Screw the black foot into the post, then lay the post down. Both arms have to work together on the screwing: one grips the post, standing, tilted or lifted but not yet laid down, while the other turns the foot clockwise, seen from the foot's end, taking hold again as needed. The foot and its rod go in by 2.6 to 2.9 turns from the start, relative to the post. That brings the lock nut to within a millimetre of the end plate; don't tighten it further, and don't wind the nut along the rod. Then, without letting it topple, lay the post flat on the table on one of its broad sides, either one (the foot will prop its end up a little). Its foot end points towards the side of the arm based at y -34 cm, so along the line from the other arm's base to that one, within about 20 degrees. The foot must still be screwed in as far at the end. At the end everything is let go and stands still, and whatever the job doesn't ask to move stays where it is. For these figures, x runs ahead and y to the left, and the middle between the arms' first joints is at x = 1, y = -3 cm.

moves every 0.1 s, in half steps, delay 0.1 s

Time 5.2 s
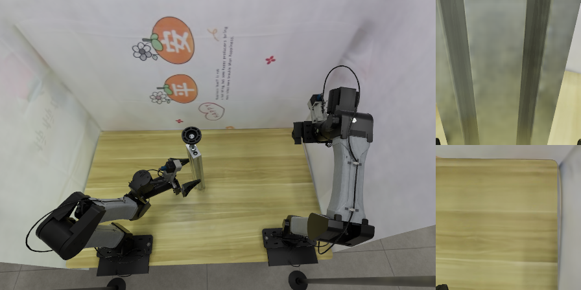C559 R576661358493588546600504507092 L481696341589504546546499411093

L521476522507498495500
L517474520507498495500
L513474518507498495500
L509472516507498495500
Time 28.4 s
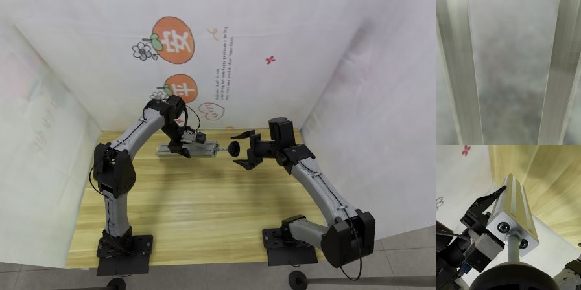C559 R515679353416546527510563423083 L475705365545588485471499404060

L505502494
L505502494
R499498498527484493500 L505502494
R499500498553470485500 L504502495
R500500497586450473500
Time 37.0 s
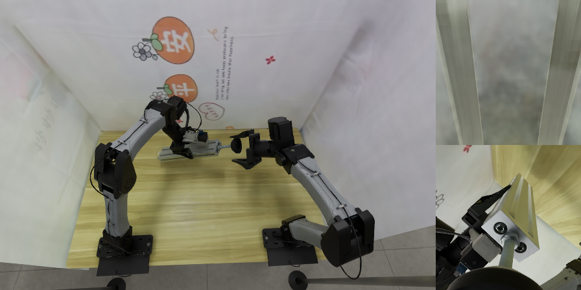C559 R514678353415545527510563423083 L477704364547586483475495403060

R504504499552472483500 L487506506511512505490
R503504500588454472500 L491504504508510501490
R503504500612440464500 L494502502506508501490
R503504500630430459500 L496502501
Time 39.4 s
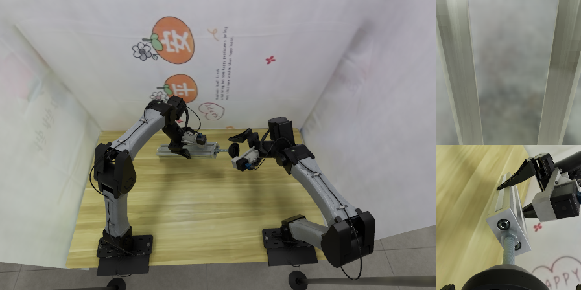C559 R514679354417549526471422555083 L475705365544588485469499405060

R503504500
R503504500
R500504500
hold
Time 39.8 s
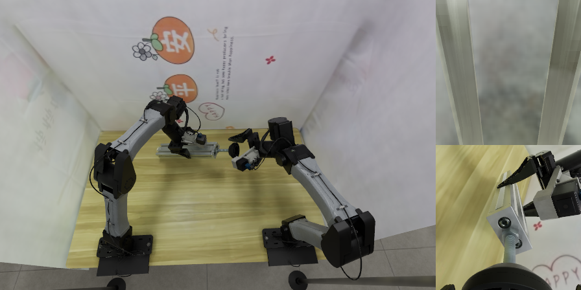C559 R515679354417549527471422555083 L475705365544588485469499405060

hold
R502504499
hold
R500504497
R500504497
R501504494497500500460
R504506492498500501460
R503504493498500501460
R503502493498500501460
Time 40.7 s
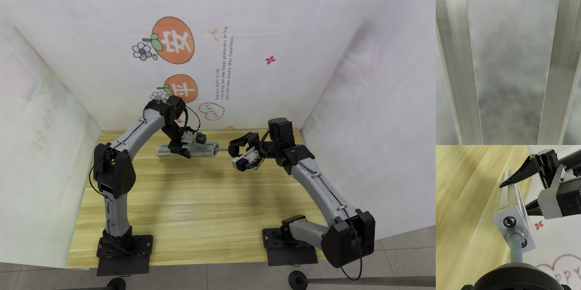C559 R515679354417549527471422555059 L475705365545588485470499405060

R500502493473514510460
R501502494446528517460
R501502494410548529490
R499502496386562537490
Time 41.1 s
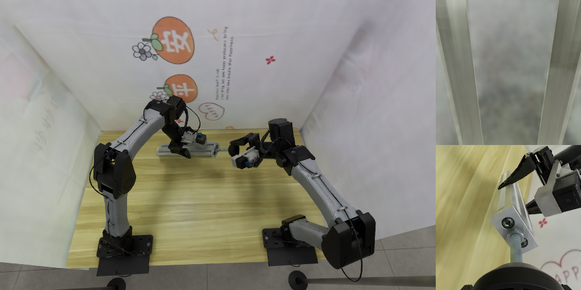C559 R515680353417549526482432571059 L475705365545588485470499405060

R499502496368572542490
R500502497360576545490
R500502497356578546490
R500502497354580547490
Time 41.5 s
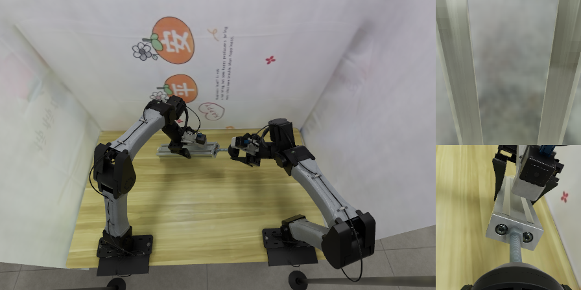C559 R515680353416549525522489597059 L475705365545588485470499405060

R500502497353580546490
R500502497353580546490
R500500497353580546490
R500500497354580547490
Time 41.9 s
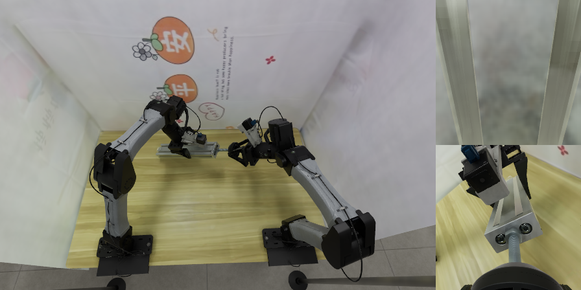C559 R515680352415547525551557564059 L475705365545588485470499405060

R500500497354580547490
R500500497354580547490
R499498498354580547490
R500498500356580546490
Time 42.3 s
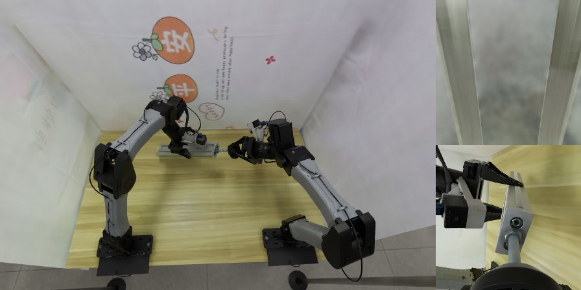C559 R514680352415546525545589489059 L475705365544588485469499405060

R500498500370572541490
R501498502383566536490
R501498502421544524490
R501498502453528514490
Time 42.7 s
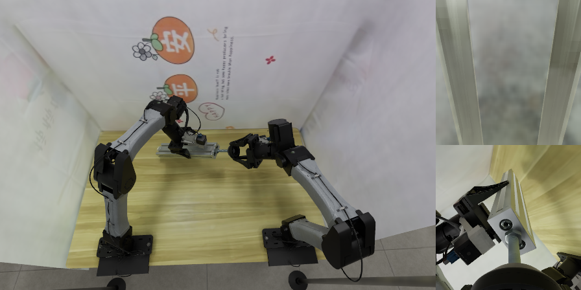C559 R514679352415546526516570430059 L475705365544588485468500405060

R501498502477514506490
R501498502490508503490
R502500503496504501490
R502498503
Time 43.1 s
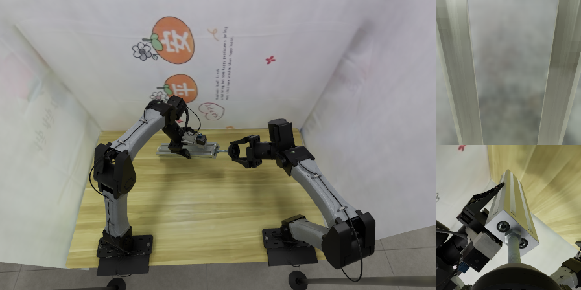C559 R514679352415546526510563423059 L475705365544588485468500405060

hold
hold
R501498502502502499526
R501498502502502499526
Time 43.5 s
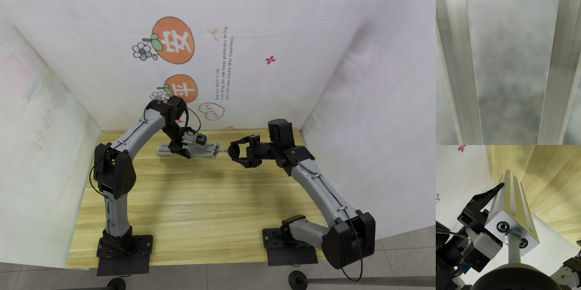C559 R514679352415546526510563423062 L475705365544588485469500405060

R501498502502500499521
hold
L503500498
L503500498
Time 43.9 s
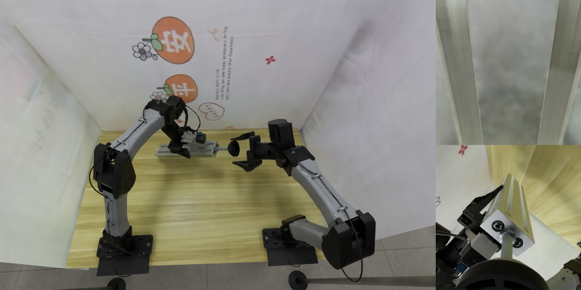C559 R514680352416546527510562422083 L475705365545588485472498404060

R500496500529484492500
R500496500554470483500
R500496500589450473500
R500496500613436466500
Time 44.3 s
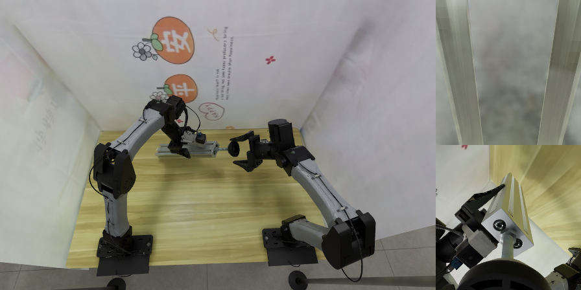C559 R514680352415546526522575437083 L475705365545588485471499404060

R500496500631426461500
R500496500639422457500
R500496500642420455500
R500496500644420457500
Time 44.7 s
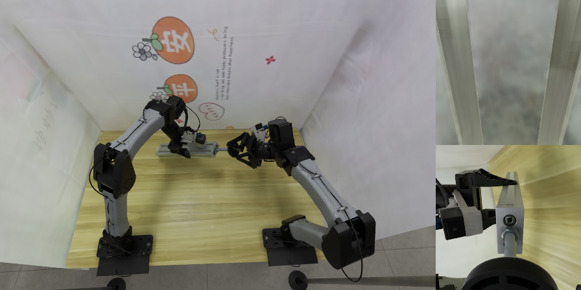C559 R514680352415547525550587505083 L475705365545588485470499405060

R498496501645420456500
R498496501645418456500
R498496501645418456500
R498496501645418456500
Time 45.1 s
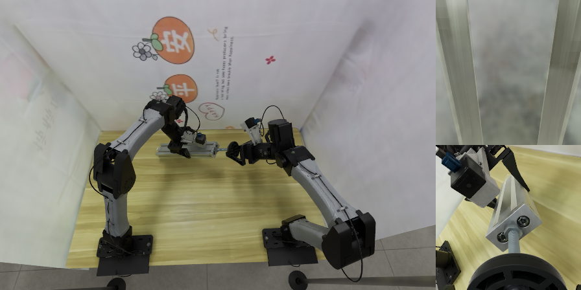C559 R515680352416548524548546575083 L475705365545588485470499405060

R498496501645418456500
R498496501645418456500
R498496501645418456500
R498496501645418456500
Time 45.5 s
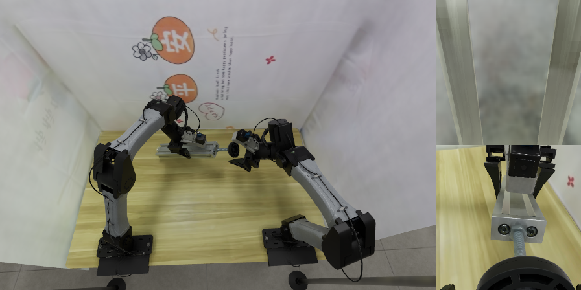C559 R515680352417550524514476596083 L475705365545588485470499405060

R498496501631428461500
R498496501618436465500
R498496501580456478500
R499498498547472486500
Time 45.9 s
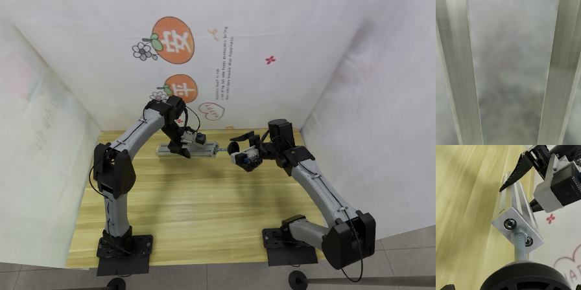C559 R515680353417550526477428565083 L475705365545588485470499405060

R499498498523486494500
R499498498510492497500
R499498498504496499500
hold
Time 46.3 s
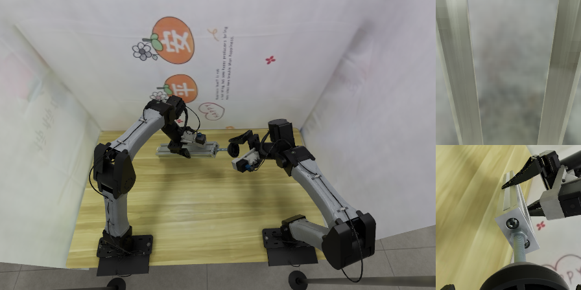C559 R515680353417550526471422556083 L475705365545588485470499405060

hold
hold
R498496504498500501460
R497494507498500501460
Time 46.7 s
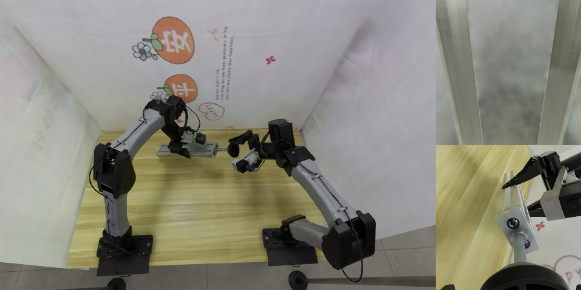C559 R515680353417550526471422555063 L475705365545588485470499405060

R497496507498500501460
R497498507498500501460
R497498507473514510460
R497498507447528518460
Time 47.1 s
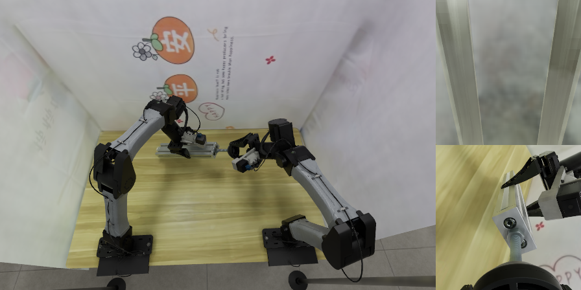C559 R515680353417550526472423557059 L475705365544588485469499405060

R497498507410550529490
R497498507385564538490
R497496507368574542490
R497498507359578544490
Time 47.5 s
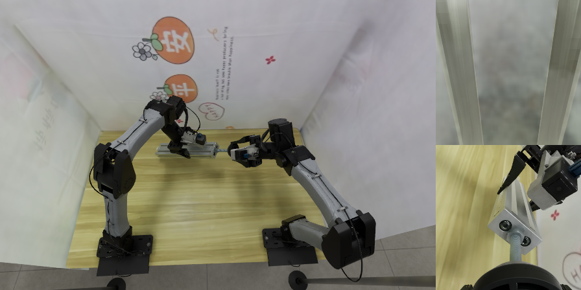C559 R515680353417549525500455590059 L475705365544588485469499405060

R499498508356582546490
R499498508353582546490
R499500508352584547490
R499500508352584547490
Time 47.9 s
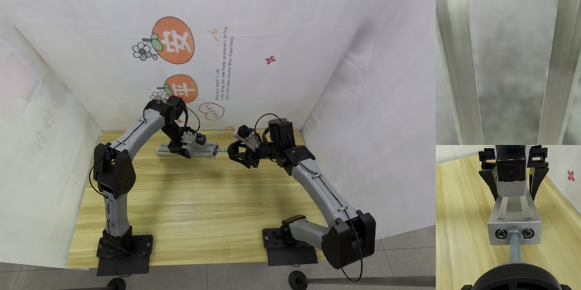C559 R515679352415548524539524589059 L475705365545588485468500405060

R497502507352584547490
R497502507352582547490
R498500504352582547490
R498500504352582547490
